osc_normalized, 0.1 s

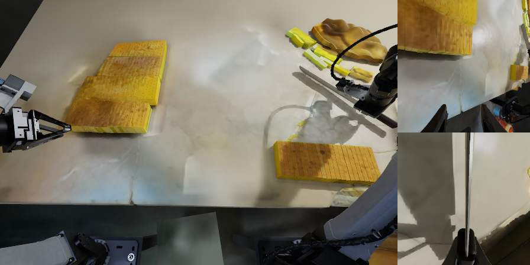R 407 -563 27, 9 -48 -87, 61 -67 43, 16. L 260 311 177, 38 -56 -74, 1 -79 61, 42. Camera 64 -7 557, 45 1 -89, 0 -100 -1

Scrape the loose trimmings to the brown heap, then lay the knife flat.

[0.000, 0.000, -0.002, -0.006, -0.001, -0.001, 1.00, 0.000, 0.000, 0.000, 0.000, 0.000, 0.000, 0.10]
